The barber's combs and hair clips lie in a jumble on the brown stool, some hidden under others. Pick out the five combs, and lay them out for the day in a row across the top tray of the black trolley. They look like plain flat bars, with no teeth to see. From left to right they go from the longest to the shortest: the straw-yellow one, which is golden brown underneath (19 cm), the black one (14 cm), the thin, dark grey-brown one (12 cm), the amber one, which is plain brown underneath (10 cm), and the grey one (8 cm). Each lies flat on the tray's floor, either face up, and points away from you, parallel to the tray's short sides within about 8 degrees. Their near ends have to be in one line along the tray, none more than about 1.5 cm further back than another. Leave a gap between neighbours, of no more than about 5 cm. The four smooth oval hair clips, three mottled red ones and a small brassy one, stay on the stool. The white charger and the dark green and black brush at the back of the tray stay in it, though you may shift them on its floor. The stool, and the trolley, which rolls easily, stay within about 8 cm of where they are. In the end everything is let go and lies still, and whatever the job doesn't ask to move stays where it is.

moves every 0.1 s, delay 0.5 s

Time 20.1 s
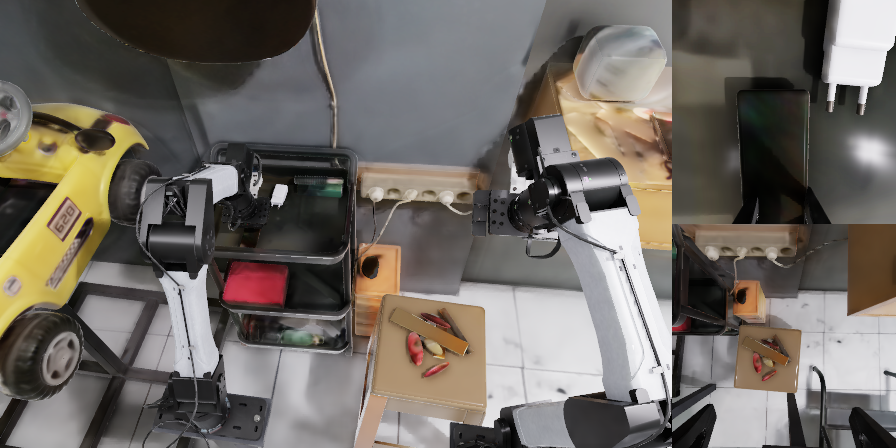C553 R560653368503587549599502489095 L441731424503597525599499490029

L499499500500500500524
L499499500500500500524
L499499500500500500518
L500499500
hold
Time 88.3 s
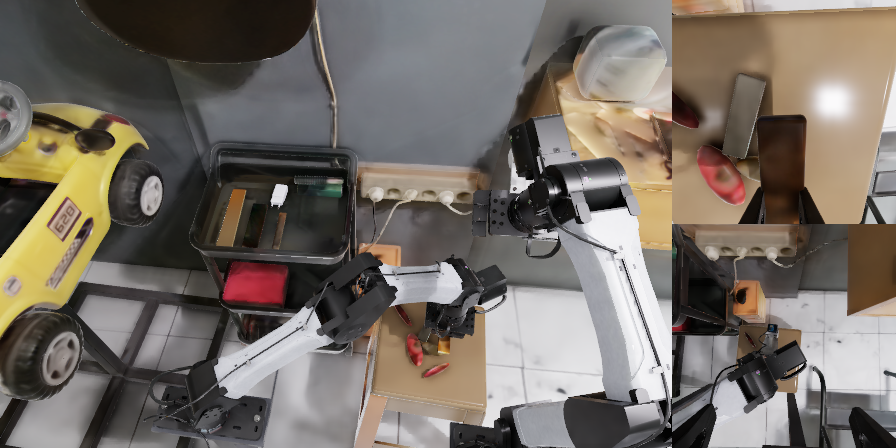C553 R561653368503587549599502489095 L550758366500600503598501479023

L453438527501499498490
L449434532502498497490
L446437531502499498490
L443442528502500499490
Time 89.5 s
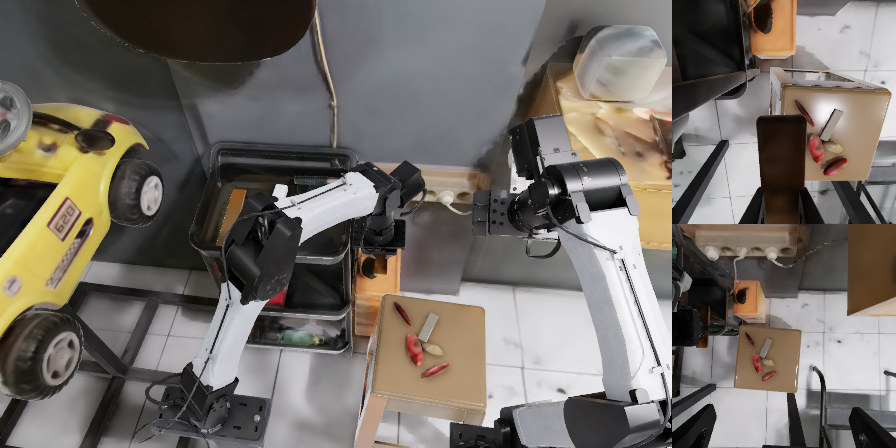C553 R561653368503587549599502489095 L513716392506600508599495489023

L466478514503500498490
L466481514503501498490
L460483516502501498490
L468483513502501498490
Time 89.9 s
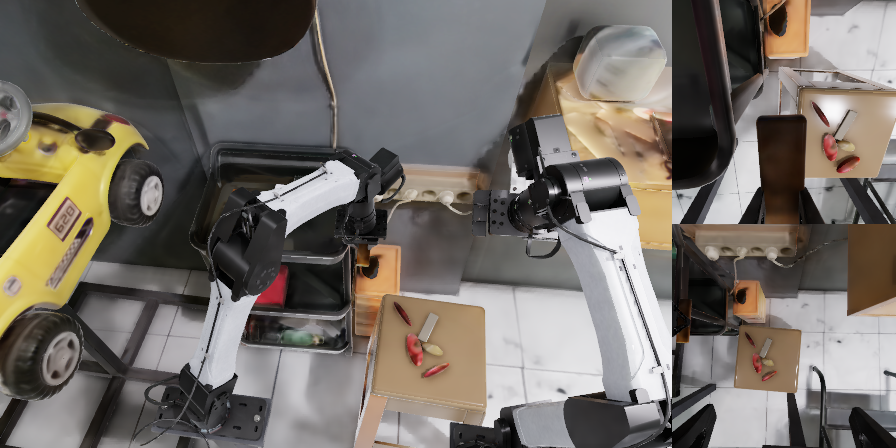C553 R561653368503587549599502489095 L504713396505600506599496488023

L466485515503501498490
L466488514503502498490
L462490516503502498490
L471489514504502498490
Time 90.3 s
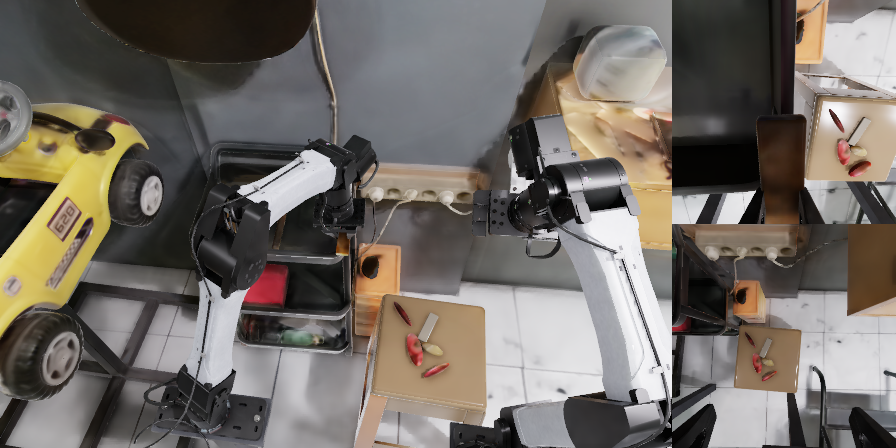C553 R561653368503587549599502489095 L493711401505600506599496491023

L472496515504502498490
L474505515504503498490
L473512516504503498490
L478519515504503498490
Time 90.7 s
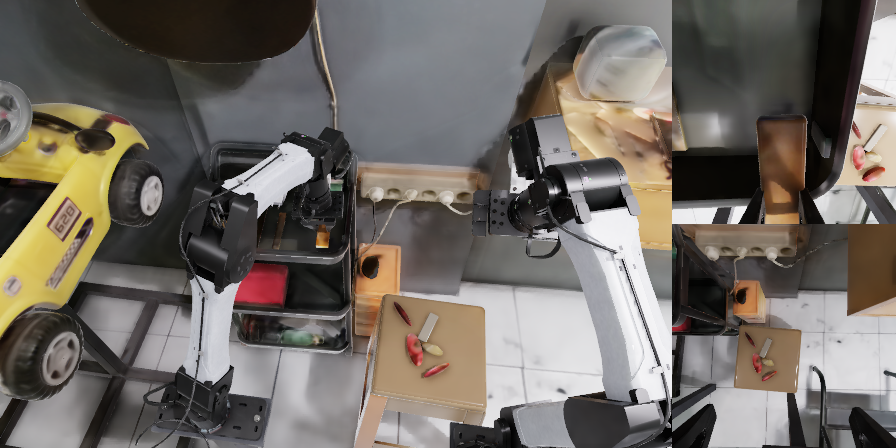C553 R561653368503587549599502489095 L482712406504600505600496492023

L484523513504502498490
L492525510503502498490
L496519508503502498490
L499515508503502498490
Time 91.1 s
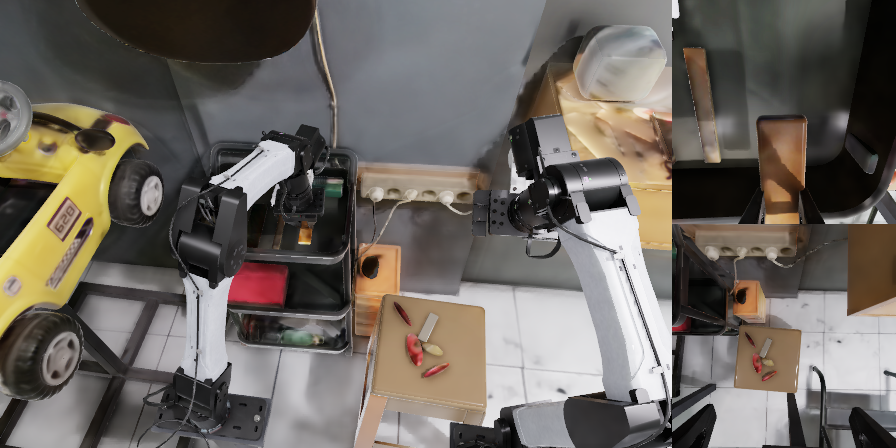C553 R561653368503587549599502489095 L473714410504600505600496493023

L500511507503501498490
L500511505503501498490
L499511503
L499510502
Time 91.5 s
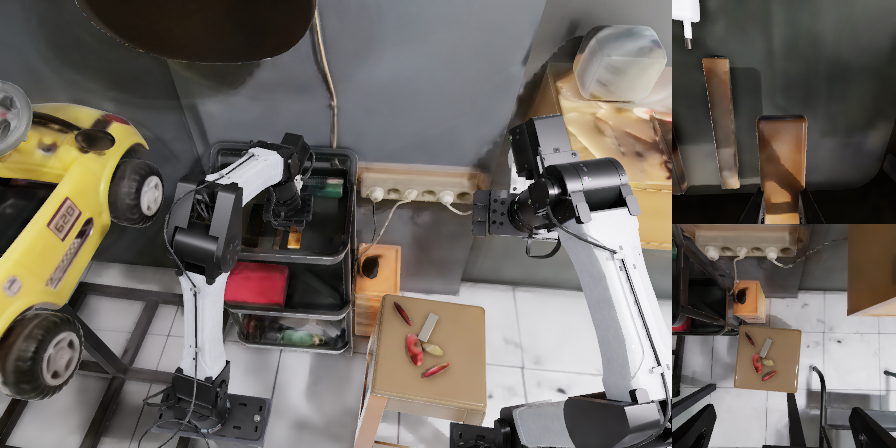C553 R561653368503587549599502489095 L467722413504600506600496492023

L499506504
L499505504
L499506503
L499508501
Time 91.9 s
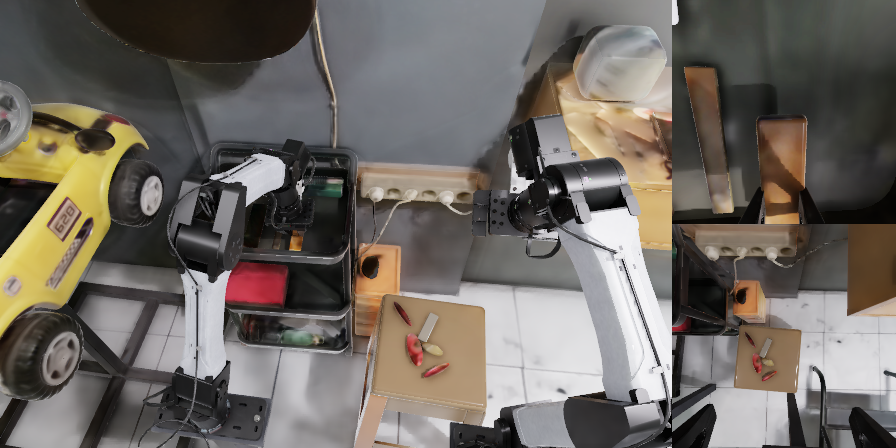C553 R561653368503587549599502489095 L467726413505600507600496491023

L498506501
L498504501
L499500502
L499500502
